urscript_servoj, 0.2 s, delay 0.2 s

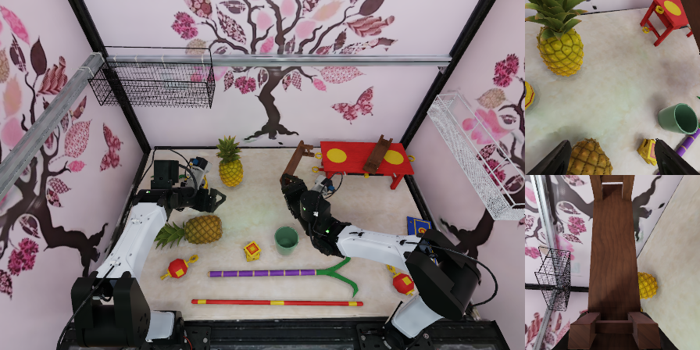R joints 44 94 51 34 26 82, 393 -22 219, 94 31 -16, -7 -27 -96, 48. L joints 0 80 65 -35 33 11, 361 211 200, 53 -55 -65, -50 -82 29, 78. Camera -118 65 880, 63 -1 -77, -1 -100 0
servoj([0.7650, 1.6427, 0.8852, 0.5851, 0.4518, 1.4258]) # right
rq_move(122) # right
servoj([-0.0003, 1.3918, 1.1314, -0.6188, 0.5750, 0.1916]) # left
rq_move(38) # left

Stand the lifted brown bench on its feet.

servoj([0.8515, 1.6956, 0.7961, 0.9846, 0.4440, 1.6733]) # right
rq_move(247) # right
servoj([-0.0869, 1.4627, 1.1773, -0.3874, 0.6871, -0.3113]) # left
rq_move(43) # left
